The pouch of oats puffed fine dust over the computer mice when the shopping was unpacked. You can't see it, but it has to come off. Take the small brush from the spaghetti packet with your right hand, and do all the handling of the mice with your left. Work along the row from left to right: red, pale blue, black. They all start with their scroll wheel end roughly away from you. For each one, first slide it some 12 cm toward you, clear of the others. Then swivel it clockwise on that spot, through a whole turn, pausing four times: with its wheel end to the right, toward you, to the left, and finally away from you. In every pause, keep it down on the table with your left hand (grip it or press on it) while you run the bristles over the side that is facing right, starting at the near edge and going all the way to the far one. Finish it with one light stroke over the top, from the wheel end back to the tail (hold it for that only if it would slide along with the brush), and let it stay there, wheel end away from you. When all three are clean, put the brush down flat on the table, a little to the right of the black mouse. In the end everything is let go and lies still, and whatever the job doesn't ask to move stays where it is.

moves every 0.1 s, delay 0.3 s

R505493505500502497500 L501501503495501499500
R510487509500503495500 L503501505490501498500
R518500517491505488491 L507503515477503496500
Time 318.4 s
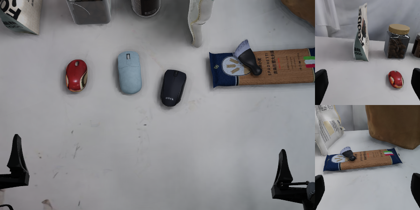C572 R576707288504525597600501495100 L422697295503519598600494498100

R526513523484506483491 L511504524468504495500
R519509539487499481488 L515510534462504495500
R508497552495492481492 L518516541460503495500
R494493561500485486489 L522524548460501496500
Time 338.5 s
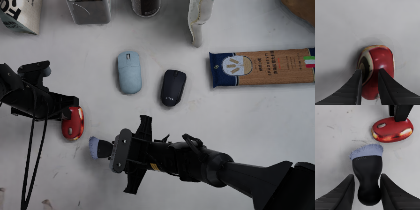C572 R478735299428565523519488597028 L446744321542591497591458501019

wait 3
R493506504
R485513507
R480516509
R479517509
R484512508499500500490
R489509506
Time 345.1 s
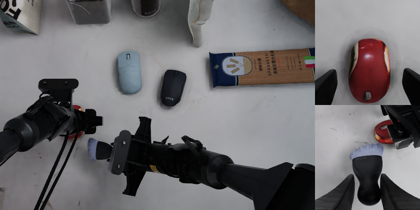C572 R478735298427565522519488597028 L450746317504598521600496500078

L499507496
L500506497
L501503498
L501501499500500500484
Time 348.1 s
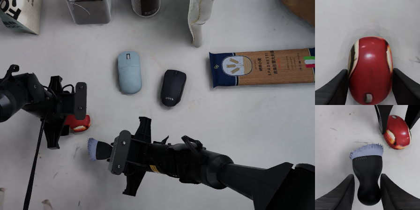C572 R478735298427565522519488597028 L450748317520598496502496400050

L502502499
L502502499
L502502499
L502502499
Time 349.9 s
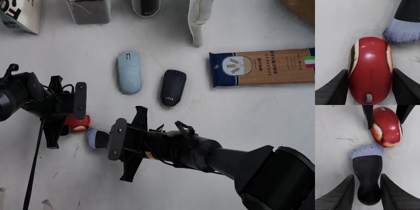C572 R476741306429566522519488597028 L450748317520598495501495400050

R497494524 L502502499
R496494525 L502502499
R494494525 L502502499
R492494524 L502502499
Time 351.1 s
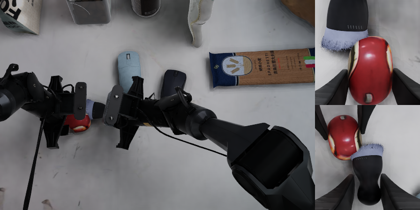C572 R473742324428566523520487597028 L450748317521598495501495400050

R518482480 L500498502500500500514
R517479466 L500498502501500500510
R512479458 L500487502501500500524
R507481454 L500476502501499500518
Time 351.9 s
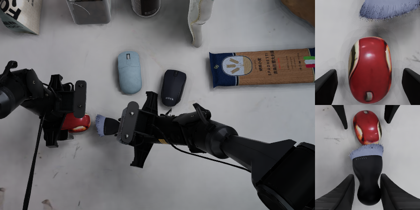C572 R481736310428566521519489598028 L450745317521598493500493400077

R491498489 L501492498500454504500
R496497496 L501496498500439505500
R499498500 L501497501500429506500
L501497502500426505500
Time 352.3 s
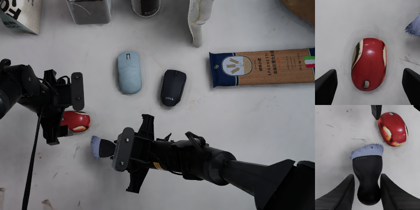C572 R479735299427565522519488597028 L450739317521598495517492402077

L501496503499425504500
L501496503499423503500
L501496505498423502500
L501497505497424501500
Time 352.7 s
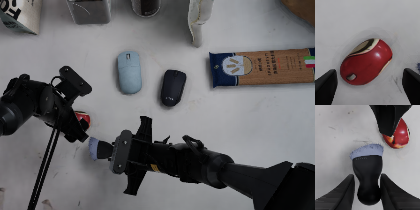C572 R478735298427565523520488597028 L451740316511599504579493439077

L499498503496424499500
R500498500 L499498502497425499500
R500498500 L499499502497425498500
L499499502498426497500
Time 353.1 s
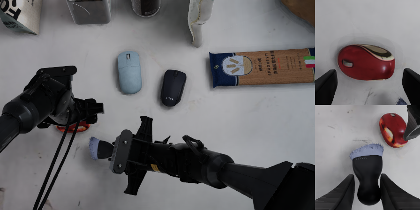C572 R478735298428565523520488597028 L451740318503600507598495520077

L499498501499430496500
L499498501499433495500
L499497501500451496500
L499497501500468498500
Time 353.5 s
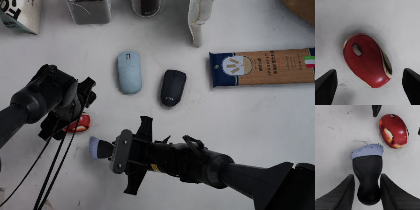C572 R478735298428565523520488597028 L450741317500600504552496585077

L499497501500485499500
L499497501501492500500
L499496501501496500500
L499496501501497500500
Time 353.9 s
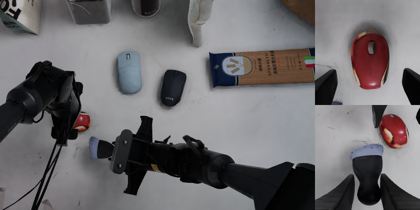C572 R478735298428565523520488597028 L450741317501600504503496600077

L498496501
L498496501
L499496501
L499497501
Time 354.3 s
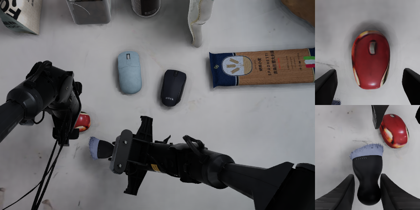C572 R479735298428565523520488597028 L450741317501600504500496600077

L499497501
L500497501
hold
hold
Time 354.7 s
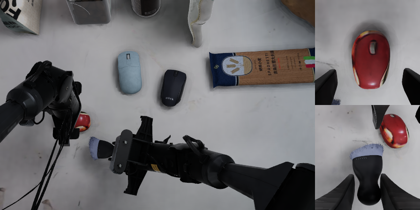C572 R479735298428565523520488597028 L450741317501600504499496600077

hold
hold
hold
L497502501
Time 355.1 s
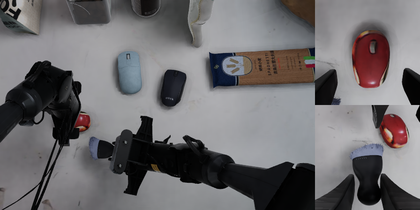C572 R479735298428565523520488597028 L450741317501600504498496600077

L495504501500499500500
L495512501
L496518501
L497523500
L498525499499501499500
L499519498
L500514498
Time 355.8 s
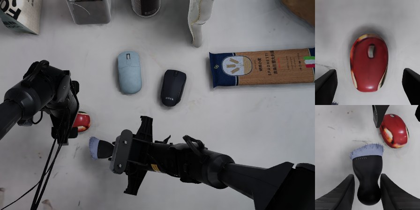C572 R479735298428565523520488597028 L449742317501600505497495600077

L501509498499501500480
L500508497499500500480
L500507497499500500490
L500507497
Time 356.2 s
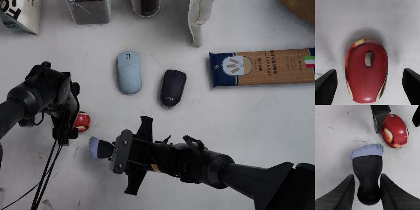C572 R479735298428565523520488597028 L448746318502600505497495600073

L500506497
L500504499
L500502499500500499484
L500501500500500499484
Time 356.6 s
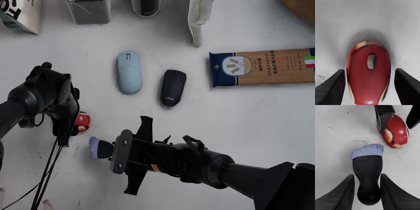C572 R479735298428565523520488597028 L448747318501600504497496600058

L500500500500500500492
L501500500500500500492
L500500500500500500492
L500499500500509500490
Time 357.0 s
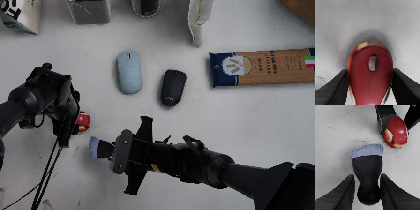C572 R479735298428565523520488597028 L448748317502600504497496600050

L501498500500517500490
L502498500500538500490
L502498500500553500490
L503498500501565500490
L504498500501570500490
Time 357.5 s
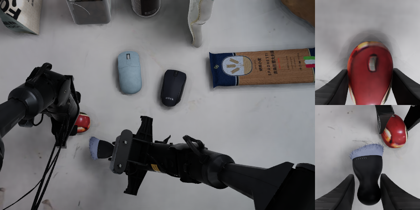C572 R479735298428565523520488597028 L448748317502600503509497600050

L504498499501572500490
L504498499500573500490
L504499499500563500490
L504500499500552500490
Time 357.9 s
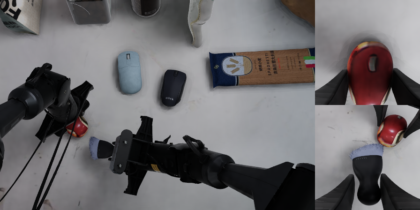C572 R479735298428565523520488597028 L448748318505600500570496571050

L503500499500531500490
L503500499500517500490
L502500500500507500514
L502500500500504500512
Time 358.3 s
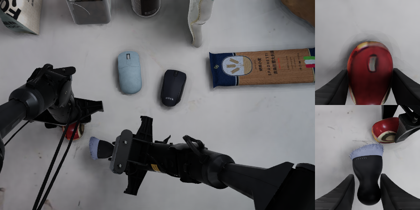C572 R479735298428565523520488597028 L450748318505600497599496512050

L502490500500503500508
L502481500
L501475500501501497500
L500472500501500494500
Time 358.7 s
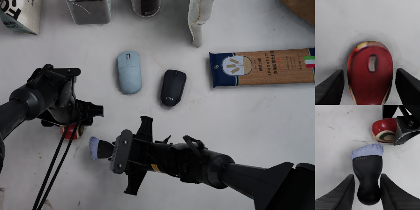C572 R479735298428565523520488597028 L450748318504600496600496502061

L495480498502500482478
L489487495502500472478
L489494493502500471468
L492498496504501474478
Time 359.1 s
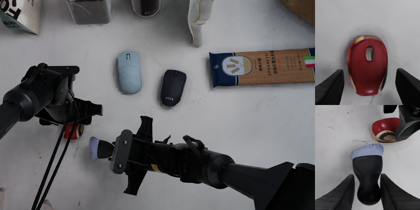C572 R479735298428565523520488597028 L450743317509599496600491501056

L498503501504501484489
L500509503504501492500
L501510502
L500508501
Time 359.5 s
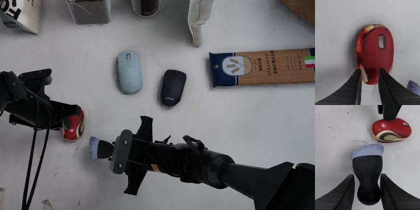C572 R479735298428565523520488597028 L446742314538592495592462503019

L500504501
L500503501
L500503501
L500503501
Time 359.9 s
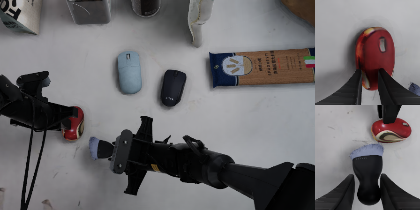C572 R479735298428565523520488597028 L446744315543590497591457501018

L500503501
L499503501
L499502501
L500502501
L500502501
L500502500
L500502500
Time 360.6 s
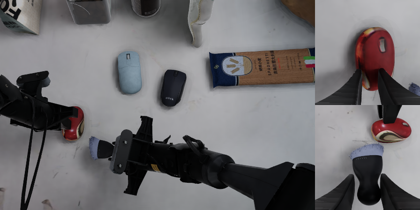C572 R479735298428565523520488597028 L446744315543590497590457501018

L500502500
L499502500
R492507503 L499502501
R485514505 L500502501
R478515508499499500490 L500502500
R475513509 L499502500
R478508507 L500502501
R484505504 L500502501
R493504506 L499502500
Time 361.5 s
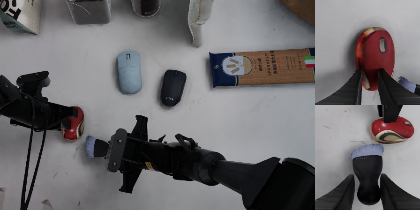C572 R475739300428565523520488597028 L446744315543590497590457501018

R499504511 L499502500
R502503515 L500502500
R503503520 L500502500
R502502522 L500502501
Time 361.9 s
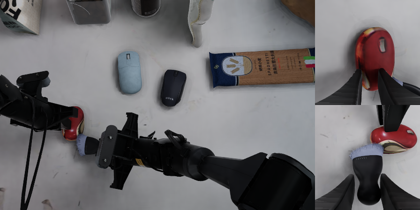C572 R470740301427565522519489598028 L446744315543590497590457501018

R500501523 L499502501
R498501524 L500502500
R497501524 L500502500
R496500524 L500502500
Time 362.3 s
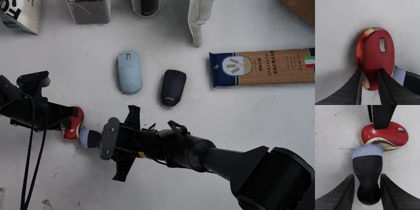C572 R472740306428566522519488598028 L446744315543590497590457501018

R495499525 L499502500
R493499525 L499502501
R492498523 L500502500
R491499521 L500502500
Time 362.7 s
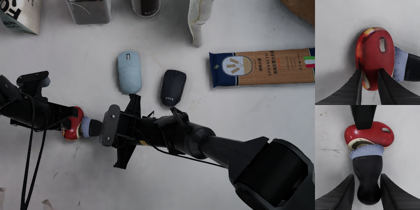C572 R472741313428566522519488597028 L446744315543590497590457501018

R491500520 L500502500
R491501519 L499502501
R491502517 L499502500
R491503514 L500502500
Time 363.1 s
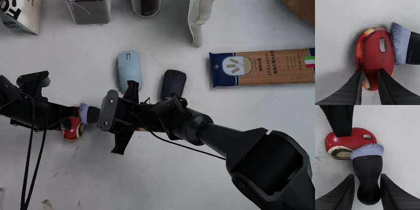C572 R470740321428565523520488597028 L446744315543590497590457501018

R490503512 L500502501
R498503514 L500502500
R506504516 L500502500
R508499514496501501490 L500502500
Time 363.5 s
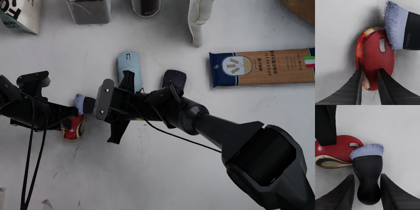C572 R468739326427565522519488597028 L446744315543590497590457501018

R505493512493503502490 L500502500
R497491506488506506490 L499502501
R492492501484508508490 L499502501
R490498498485507508490 L500502500
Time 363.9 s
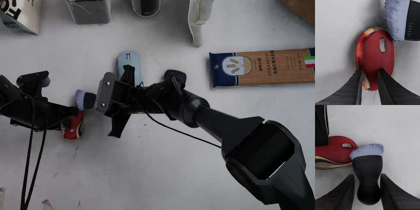C572 R469739329426565520519491598028 L446744315543590497590457501018

R490505497487507507490 L500502500
R493507500492505505490 L500502501
R496505502496503502490 L500502500
R498503502 L500502500
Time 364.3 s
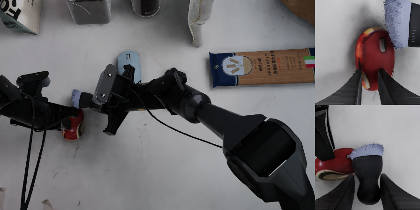C572 R466737328423561515525507597028 L446744315543590497590457501018

R498502502 L499502500
R499502502 L499502500
R499502502 L500502500
R499502502 L500502501
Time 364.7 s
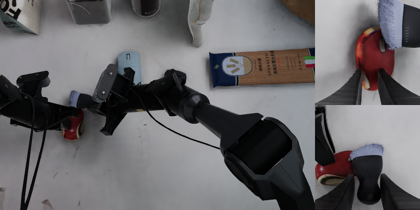C572 R466738328421560515528512595028 L446744315543590497590457501018

R499501502 L500502501
L499502500
L499502500
L500502501
L500502500
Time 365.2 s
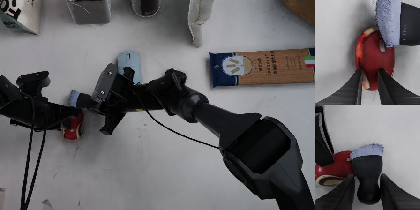C572 R465739328421560515528513595028 L446744315543590497590457501018

L500502500
R500506497 L499502501
R500511494 L500502500
R501507488 L500502500
R502502483 L500502500
R503497477 L500502500
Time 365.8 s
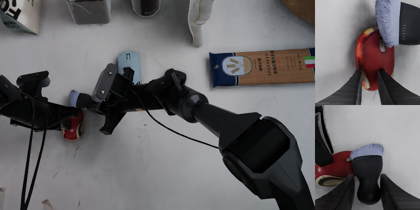C572 R465739328421560515528513595028 L446744315543590497590457501018

R502493472 L500502501
R501493469 L499502500
R501494469 L499502500
R502497468 L500502500
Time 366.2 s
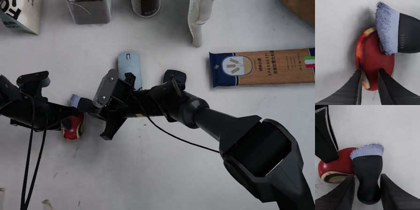C572 R466739324421559516530513595028 L446744315543590497590457501018

R504500469 L500502500
R503501469 L499502500
R502502468 L499502501
R501505469 L500502501
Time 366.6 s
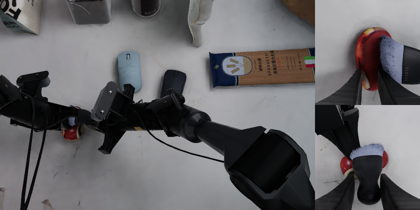C572 R466736316421559517530513595028 L446744315543590497590457501018

R501507470 L500502500
R501509473 L500502500
R501511475 L500502500
R504502475500497499490 L499500500
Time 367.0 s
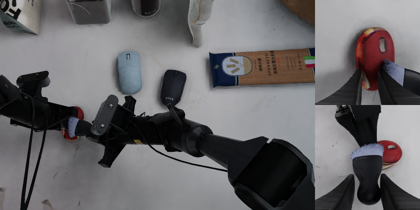C572 R466736309421559518531513594028 L446744315543590497590457501018

R506494473499497498490 L498497500
R514490477501497496490 L496485500
R521487487503499495490 L493472500
R540488492508499492490 L493471501
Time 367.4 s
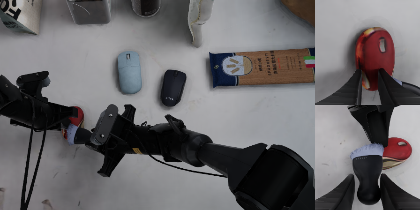C572 R466736304421559517530513595028 L446744315543590497590457501018

R555491493512500489490 L496475501
R567496494515500487490 L507483508501500503500
R571499496517500486490 L516487516502499506500
R571504497516500486490 L531488530505497510520
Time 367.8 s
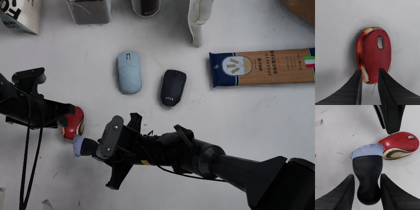C572 R473731298423562517527507596028 L445740315542591498591458502018

R570507497516501487490 L542490540506496513520
R556511498513501489490 L548492547508495515540
R542513498510501491490 L549492549508494516540
R524509500505502495490 L548491550508494516540
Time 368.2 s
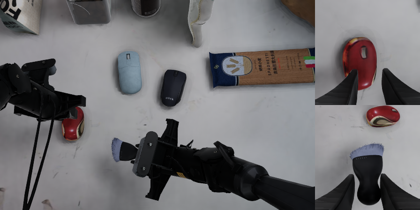C572 R494729295432568527525487596028 L452737321536593500593464502032

R514505500502502497490 L547490549508494516529
R508502501 L542490543506494516516
R507502500 L537491538505495515505
R507503500 L523491525504496512500
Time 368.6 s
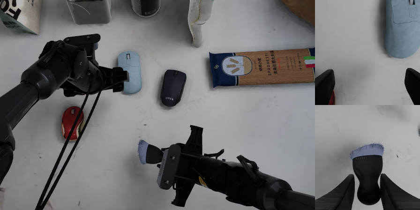C572 R506731294438570534524476594028 L470737337520597510598480504089

R507503499 L510491514503497508500
R506502499 L500490506501497505500
R504501500 L497490504501498503500
L496489502
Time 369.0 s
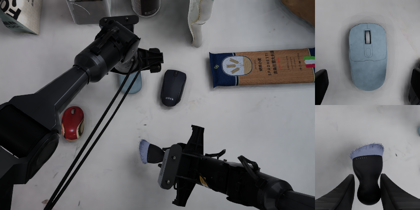C572 R506731294438571534524475594028 L484738348506599516600493506099

L496490501
L496490501
L496490501
L498490501
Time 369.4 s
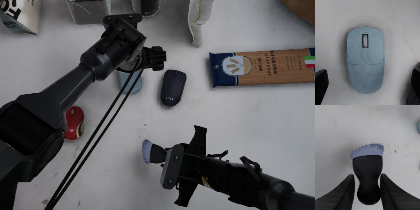C572 R507732294439571535525475594028 L484738349504599516600495507099

L499491501
L500492501
L501495501
L501497501
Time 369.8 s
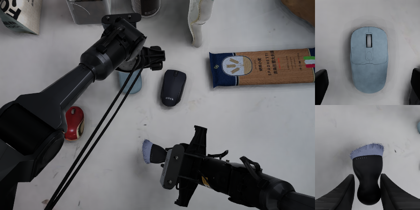C572 R508732294439571535525475594028 L483737349502599516600497508099

hold
hold
hold
hold
